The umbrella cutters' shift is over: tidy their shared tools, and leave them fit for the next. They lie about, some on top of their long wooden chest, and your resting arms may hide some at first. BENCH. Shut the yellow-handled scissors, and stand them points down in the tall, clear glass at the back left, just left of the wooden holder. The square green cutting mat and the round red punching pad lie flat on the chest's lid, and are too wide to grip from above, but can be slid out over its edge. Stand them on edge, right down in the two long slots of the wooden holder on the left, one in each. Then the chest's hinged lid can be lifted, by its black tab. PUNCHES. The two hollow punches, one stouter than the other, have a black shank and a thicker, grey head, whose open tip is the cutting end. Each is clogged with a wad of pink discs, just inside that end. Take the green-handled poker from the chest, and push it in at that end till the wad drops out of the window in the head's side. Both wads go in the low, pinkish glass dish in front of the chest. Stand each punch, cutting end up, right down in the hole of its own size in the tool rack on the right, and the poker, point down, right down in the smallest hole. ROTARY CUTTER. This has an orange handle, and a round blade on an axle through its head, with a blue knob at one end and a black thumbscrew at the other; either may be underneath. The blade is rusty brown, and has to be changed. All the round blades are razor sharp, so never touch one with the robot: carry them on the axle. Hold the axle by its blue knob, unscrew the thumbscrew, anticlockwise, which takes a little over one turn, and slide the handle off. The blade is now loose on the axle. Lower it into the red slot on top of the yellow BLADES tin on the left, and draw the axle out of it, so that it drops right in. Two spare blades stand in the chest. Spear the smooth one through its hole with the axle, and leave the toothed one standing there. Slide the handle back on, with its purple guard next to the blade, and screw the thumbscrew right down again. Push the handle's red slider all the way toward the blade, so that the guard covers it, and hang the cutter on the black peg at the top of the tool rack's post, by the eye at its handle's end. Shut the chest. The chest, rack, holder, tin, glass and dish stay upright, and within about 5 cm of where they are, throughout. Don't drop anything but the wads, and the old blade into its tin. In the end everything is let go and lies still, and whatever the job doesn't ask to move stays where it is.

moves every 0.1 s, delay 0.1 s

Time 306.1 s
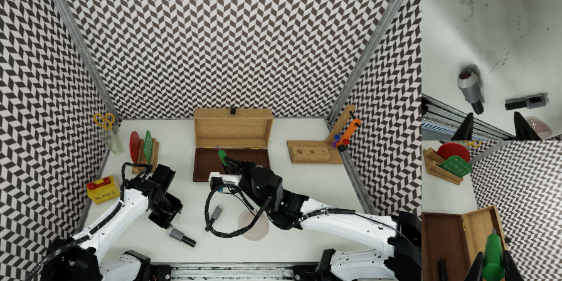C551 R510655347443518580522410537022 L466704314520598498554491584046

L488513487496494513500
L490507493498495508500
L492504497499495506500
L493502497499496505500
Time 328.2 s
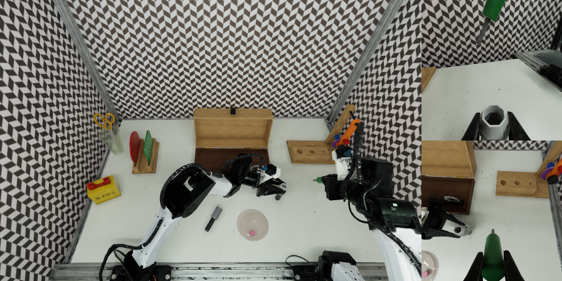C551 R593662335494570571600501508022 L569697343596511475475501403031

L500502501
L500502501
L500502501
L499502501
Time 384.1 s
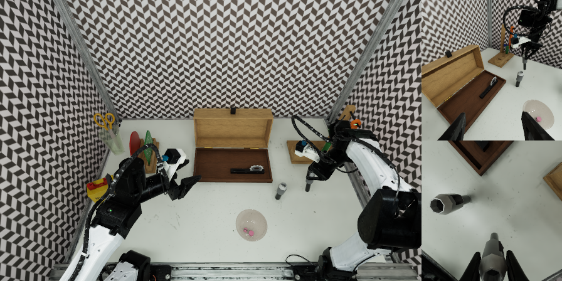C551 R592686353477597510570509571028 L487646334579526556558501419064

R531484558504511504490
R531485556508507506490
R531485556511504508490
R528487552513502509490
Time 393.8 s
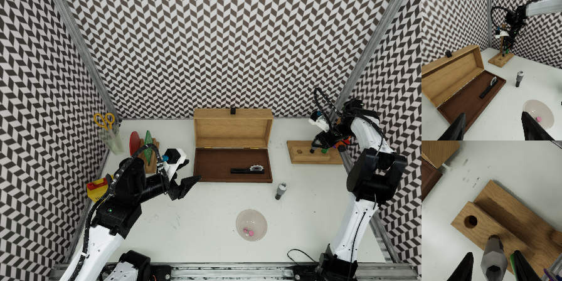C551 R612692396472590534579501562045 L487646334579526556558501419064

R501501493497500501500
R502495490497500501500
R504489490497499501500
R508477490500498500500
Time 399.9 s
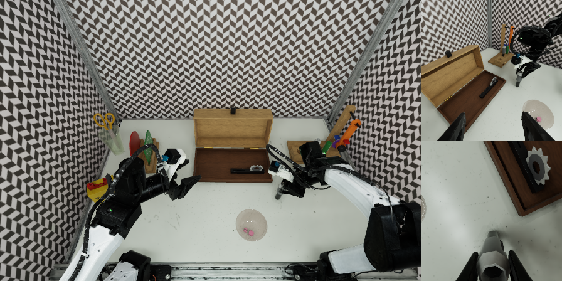C551 R567700345462590519543499590033 L487646334579526556558501419064

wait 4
R500498496498500500490
R501495492496500500490
R502488492495503499490
R504479494494506499490
R507469506495513499490
R510462518496519499490
R516461532496528498490
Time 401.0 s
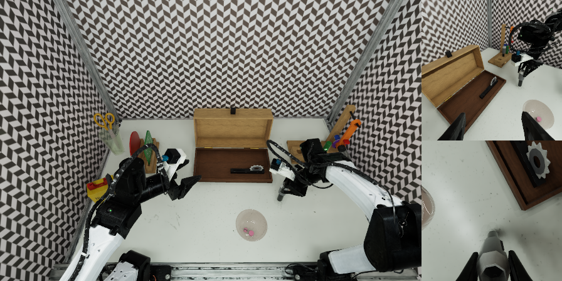C551 R567695345464592516549504587033 L487646334579526556558501419064

R521465538494535497490
R527470544493541497490
R530471547493544498490
R533472547494546499490
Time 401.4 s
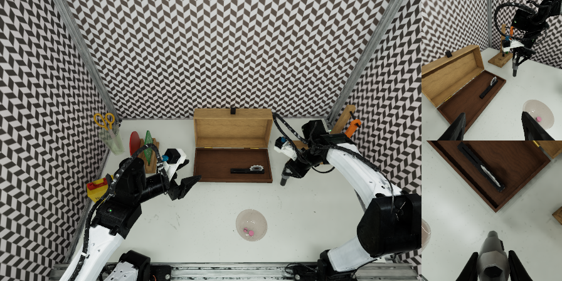C551 R571685358472593522573506569033 L487646334579526556558501419064

R534473546495547499490
R536474543496548499490
R537475541497549499490
R540478540500549499490
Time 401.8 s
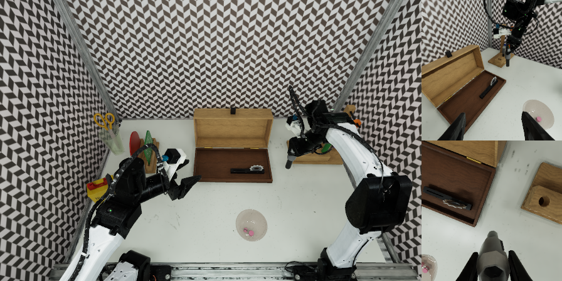C551 R580677376485595528596507526033 L487646334579526556558501419064

R543479538502550499490
R541485533503550498490
R539488529504550496490
R533496520504549494490
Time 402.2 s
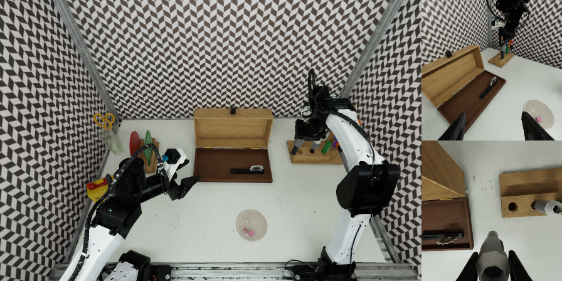C551 R589674388500594533598507481033 L487646334579526556558501419064

R529500514505548493490
R524504509505543492490
R517504509507538491490
R514503512508530492490
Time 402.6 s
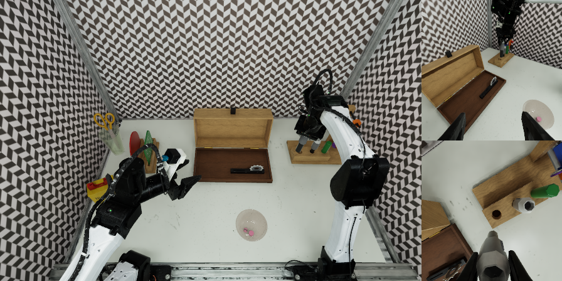C551 R595678391518594529582501443033 L487646334579526556558501419064

R515502514508524492490
R519502516507517493490
R521502516507513494490
R518501513506508495490
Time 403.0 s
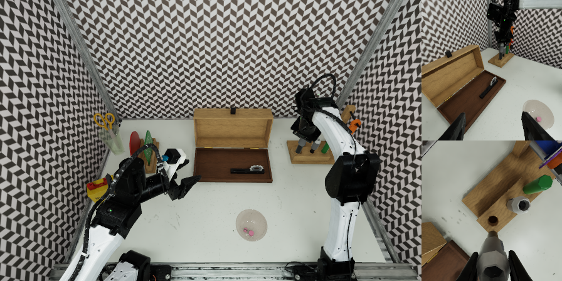C551 R596682393526593526572499431033 L487646334579526556558501419064

R517500510506506495490
R515501506504504496490
R514501503502504496490
R514496504503504496490
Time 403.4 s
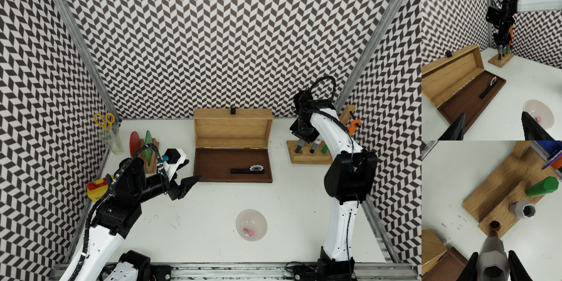C551 R597685394528592527570500429033 L487646334579526556558501419064

R514494504503504496490
R514494504503503496490
R514494504503503496490
R514494504503503496490
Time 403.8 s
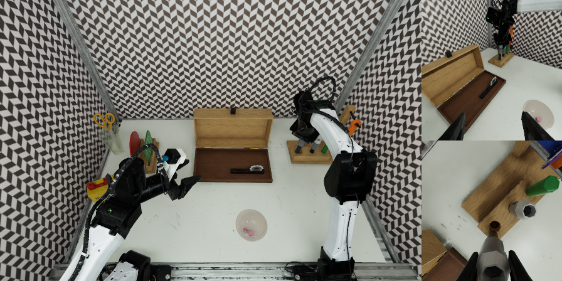C551 R597685394528592527570500429033 L487646334579526556558501419064

R512495503502503496490
R508495502502502497490
R503496501
R500497501
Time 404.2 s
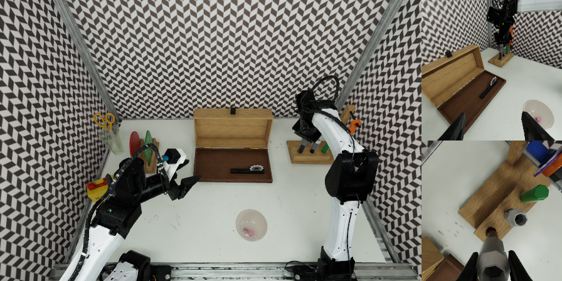C551 R600684395532591528568499427033 L487646334579526556558501419064

R500497501
R499498500
R499498500
R499498500
R499498500
R499498500
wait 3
R499498500
R498499500
R498499501
R498500501
R498501501
R498501502
R498502502
R497503502
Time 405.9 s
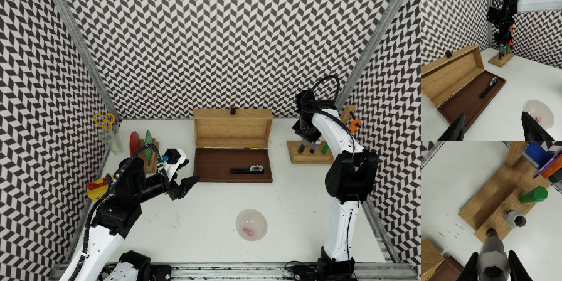C551 R600684395532590528567499426033 L487646334579526556558501419064

R497503502
R497503502
R497503501
R497503501
R498503501
R498503501
R498503500
R499503500
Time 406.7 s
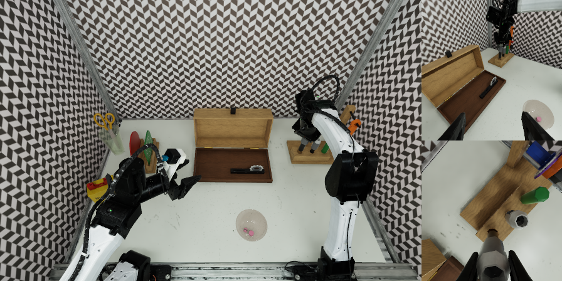C551 R600684396532590529567500426033 L487646334579526556558501419064

R499503500
R500503500
R500503500
R500503500
R500503500
R500503500
hold
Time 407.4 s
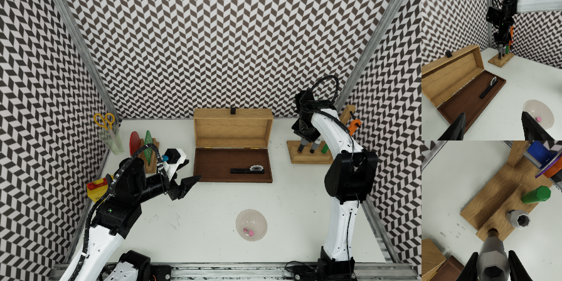C551 R600685396532590529568499426033 L487646334579526556558501419064

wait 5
R500501500
R500502500
R500503500
R500504501
R500505500
R500505500
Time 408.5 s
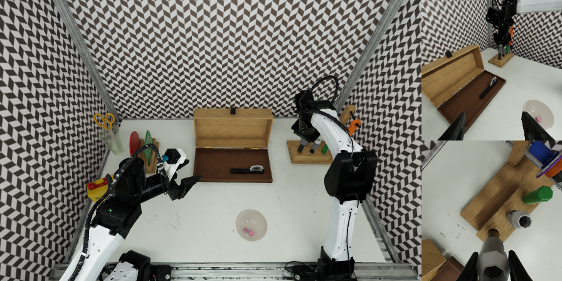C551 R600685396532590529568500426033 L487646334579526556558501419064

R500506500
R501506501501499500490
R500507500
R501507499500499500490
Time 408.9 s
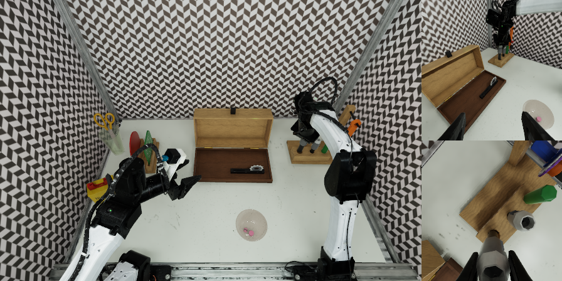C551 R600689396532590528568498426033 L487646334579526556558501419064

R500501500
R500498499
R500497499
R500495499
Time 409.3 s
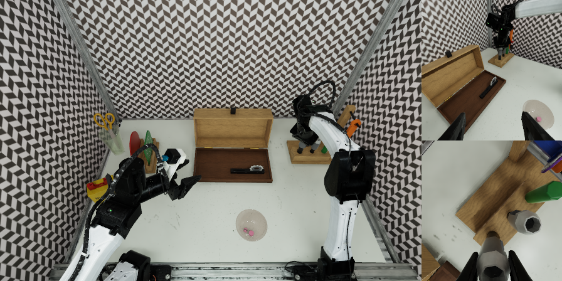C551 R600691396532590528568498426033 L487646334579526556558501419064

R500493499
R500493499
R500493499
R500493499
R500493499
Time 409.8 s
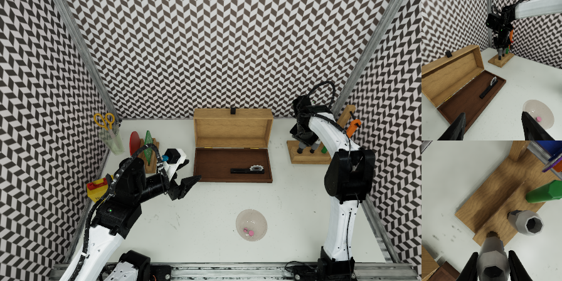C551 R600691396532590528568498426033 L487646334579526556558501419064

R500493499
R500493499
R500493499
R500495499
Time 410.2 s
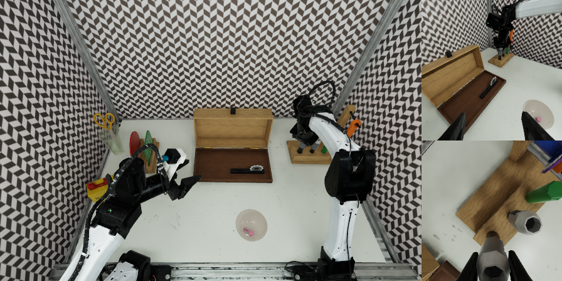C551 R600690396532590529568499427033 L487646334579526556558501419064

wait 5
R500503502
R500504504501501500490
R500509503
R500513502500501500490
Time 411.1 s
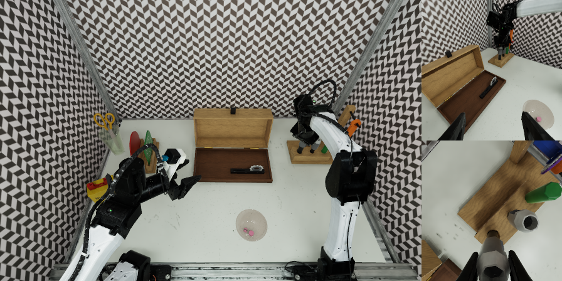C551 R599689396532590529568500427033 L487646334579526556558501419064

R501514501
R500511501499500500490
R500508501
R500505501
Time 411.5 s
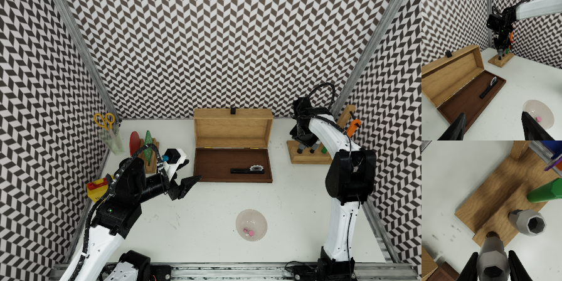C551 R600692396532590529568499427033 L487646334579526556558501419064

R500505501
R500505501
R500505501
R500505501
R500505501
R500505501
R500505501
R500505501
R500504501
R500504500
R500503500
hold
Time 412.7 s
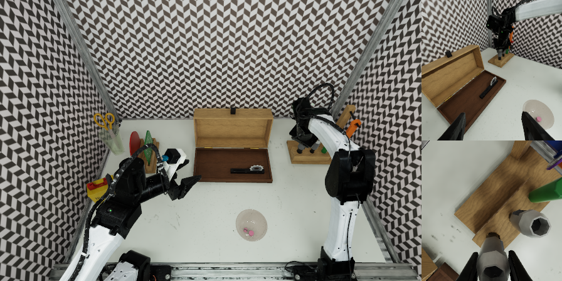C551 R599693396532590529568499427033 L487646334579526556558501419064

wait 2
R500500500500501500519
R500500499500501500519
R500500499500500500517
hold
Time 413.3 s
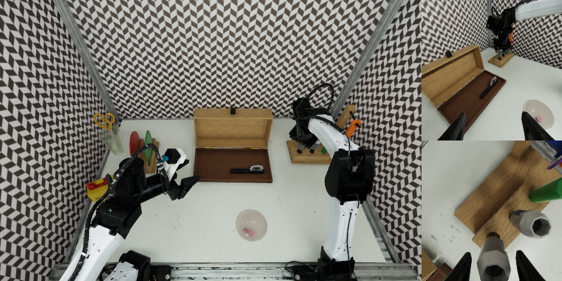C551 R599693396532590529568499427050 L487646334579526556558501419064

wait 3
R501500497
R500498495498501500500
R500495494
R499487493498501500500
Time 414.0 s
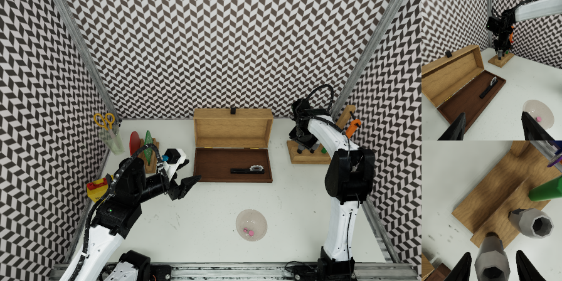C551 R600695395532591527568498427050 L487646334579526556558501419064

R499480492
R494468495502500499500
R490459496504499498500
R477449499509495496500
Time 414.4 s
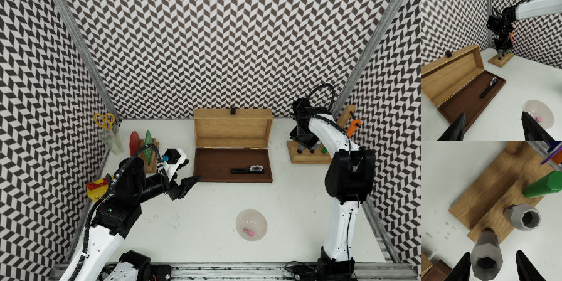C551 R599692393532591525568496426050 L487646334579526556558501419064

R468442502513491493500
R455438503517485491500
R447436506520480489500
R442440509522477488500
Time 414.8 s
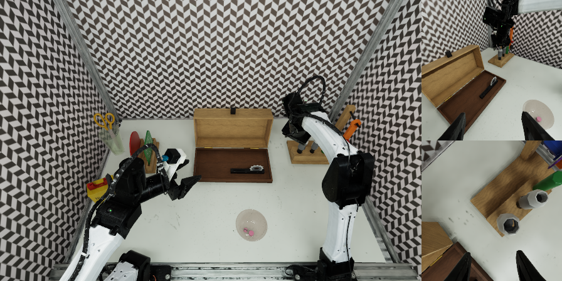C551 R587681394532587537576500434050 L487646334579526556558501419064

R440446510522475486500
R440451512523475486500
R439452514524475487500
R440453518524477490500
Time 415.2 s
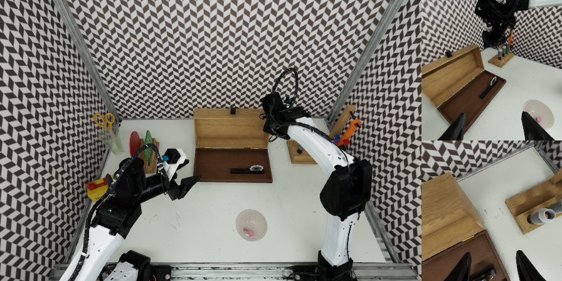C551 R565670396527576559591500458050 L487646334579526556558501419064

R440453521525479493500
R442462527524482495500
R442473531522484497500
R445489535518487498500
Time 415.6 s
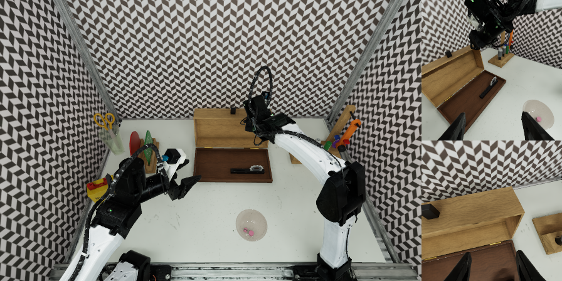C551 R543661402513559580598501483050 L487646334579526556558501419064

R445502539515488498500
R452502535513491499500
R458495530512492501500
R469486522511494502500
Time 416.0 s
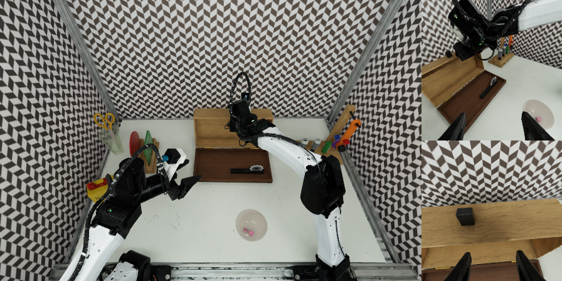C551 R530669410507554584600498492050 L487646334579526556558501419064

R477481516510496503500
R485481510508497503500
R488483507507498502500
R490485505505498502500
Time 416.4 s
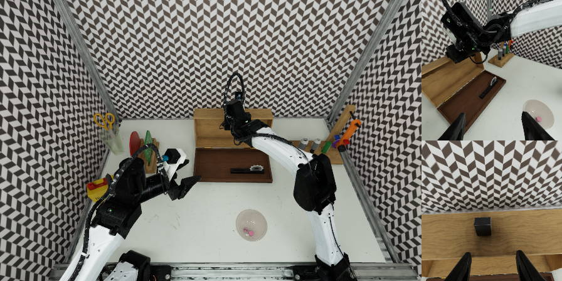C551 R526669414505550586600499495050 L487646334579526556558501419064

R490486504505498502500
R491487504505498502500
R491488504504498502500
R492489503504499502500
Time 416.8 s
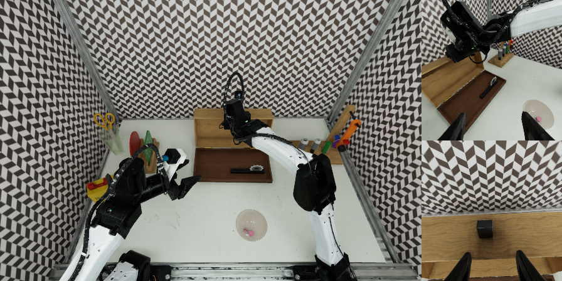C551 R525668415504549587600500496050 L487646334579526556558501419064

R495492502
R498497501
hold
hold
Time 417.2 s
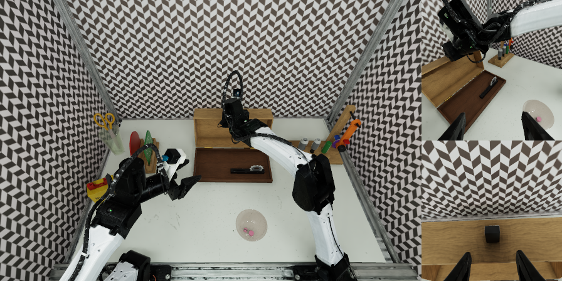C551 R523665415502546589600501497050 L487646334579526556558501419064

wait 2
R501503504499499499505
R502505508499499499505
R502508514
R503512518
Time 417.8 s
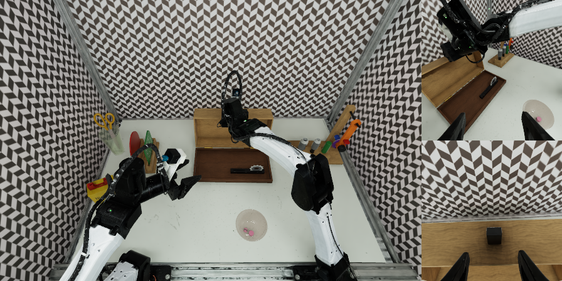C551 R522666416502546589600501498055 L487646334579526556558501419064

R505512519
R507512518
R507509515
R506506514
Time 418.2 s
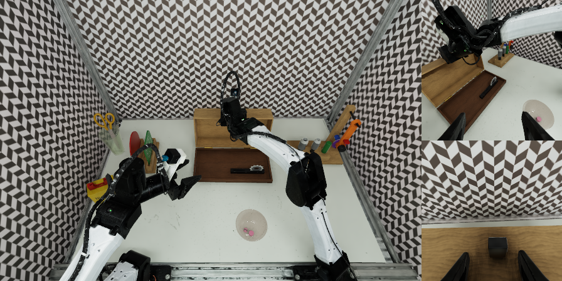C551 R522670422502546589600501498055 L487646334579526556558501419064

R505504511
R506503509
R506504505
R506504503
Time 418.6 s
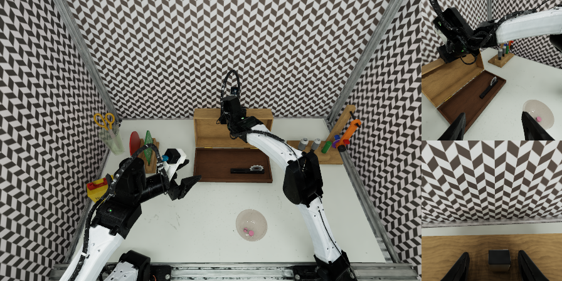C551 R522670425501545589600501498055 L487646334579526556558501419064

R506505502
R506505501
R506505501
R506505501
R506504501
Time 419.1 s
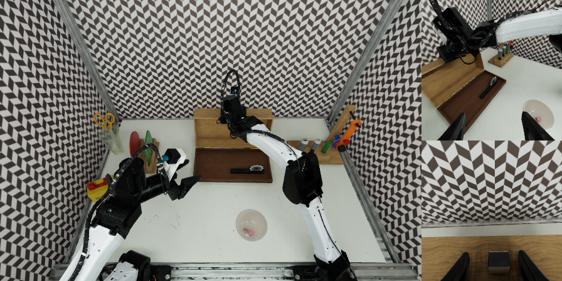C551 R522670425501545589600501498055 L487646334579526556558501419064

R504503501
R502502500
hold
hold
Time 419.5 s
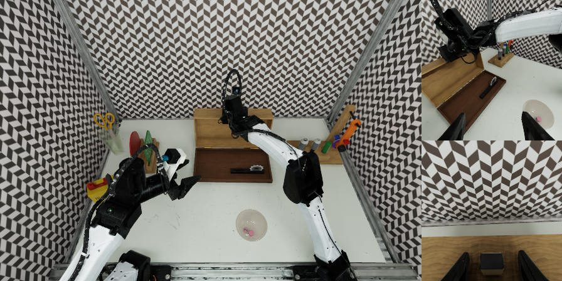C551 R523671425501547588600501498055 L487646334579526556558501419064

hold
R499500500501501500495
R499500500501501500495
R499500500501501500492
R500500500501501500492
R501500500501501500492
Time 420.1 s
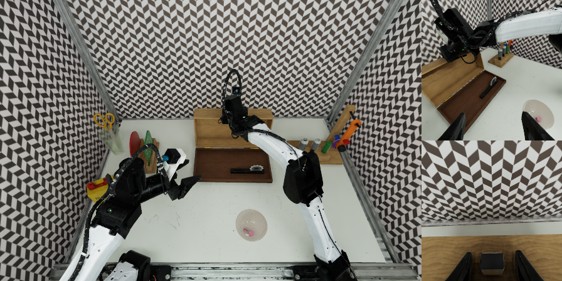C551 R523671425501547588600501498046 L487646334579526556558501419064

R501500500501501500492
R501500500500501500492
R502501500500501500492
R501502500500500500492
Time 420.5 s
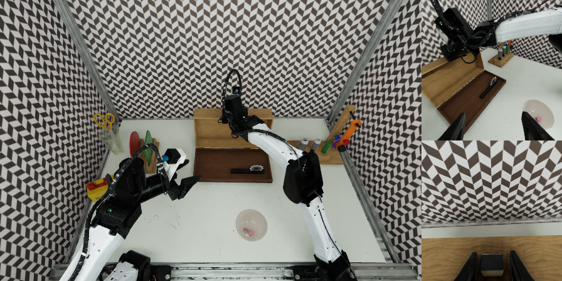C551 R523671426502546589600501498034 L487646334579526556558501419064

R501502500500500500492
R500501499499500500492
R500498500500500500492
R500497500500500500492
